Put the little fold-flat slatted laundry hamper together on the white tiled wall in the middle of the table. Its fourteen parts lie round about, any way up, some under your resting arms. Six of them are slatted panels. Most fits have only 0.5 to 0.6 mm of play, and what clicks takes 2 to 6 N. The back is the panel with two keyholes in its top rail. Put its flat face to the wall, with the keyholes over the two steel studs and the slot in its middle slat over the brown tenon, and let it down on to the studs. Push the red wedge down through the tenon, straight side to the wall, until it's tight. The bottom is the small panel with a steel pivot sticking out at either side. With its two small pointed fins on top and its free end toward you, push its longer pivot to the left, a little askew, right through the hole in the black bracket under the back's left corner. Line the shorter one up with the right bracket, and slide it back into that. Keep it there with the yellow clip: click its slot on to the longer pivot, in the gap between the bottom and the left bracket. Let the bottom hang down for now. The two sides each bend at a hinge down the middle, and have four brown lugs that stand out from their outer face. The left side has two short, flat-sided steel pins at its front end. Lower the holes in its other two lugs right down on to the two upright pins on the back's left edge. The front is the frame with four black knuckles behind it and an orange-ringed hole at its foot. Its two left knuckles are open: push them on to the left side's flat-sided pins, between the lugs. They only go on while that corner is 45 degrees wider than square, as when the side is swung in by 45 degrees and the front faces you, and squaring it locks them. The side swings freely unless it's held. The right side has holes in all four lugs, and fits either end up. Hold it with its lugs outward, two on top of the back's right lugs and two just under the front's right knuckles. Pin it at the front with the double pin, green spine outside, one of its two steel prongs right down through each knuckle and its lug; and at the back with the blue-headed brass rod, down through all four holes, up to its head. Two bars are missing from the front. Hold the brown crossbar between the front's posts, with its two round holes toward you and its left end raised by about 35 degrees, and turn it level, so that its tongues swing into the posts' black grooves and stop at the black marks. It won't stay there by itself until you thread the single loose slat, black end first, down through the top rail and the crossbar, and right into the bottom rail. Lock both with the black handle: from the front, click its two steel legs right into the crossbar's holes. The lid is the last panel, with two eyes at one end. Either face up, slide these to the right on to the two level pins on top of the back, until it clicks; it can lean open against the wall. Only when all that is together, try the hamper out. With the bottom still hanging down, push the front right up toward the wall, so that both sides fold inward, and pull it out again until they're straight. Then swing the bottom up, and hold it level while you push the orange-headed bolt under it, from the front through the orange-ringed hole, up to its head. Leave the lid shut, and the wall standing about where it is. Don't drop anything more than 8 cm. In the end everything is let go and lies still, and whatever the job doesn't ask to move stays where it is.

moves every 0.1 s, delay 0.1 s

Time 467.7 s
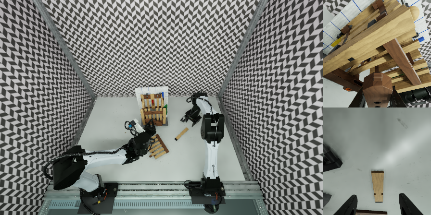C551 R551713381481597483569501428052 L483669362514515598556418505028

R494519497
R494518499
R493514503
R494511504503499501500
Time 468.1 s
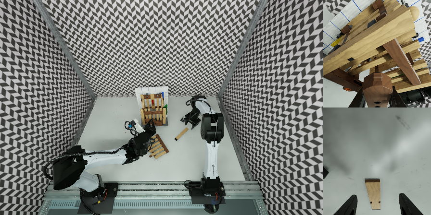C551 R551719379482596481569499428052 L483669362514515598556418505028

R494509504
R495505503
R495505503
R494506502
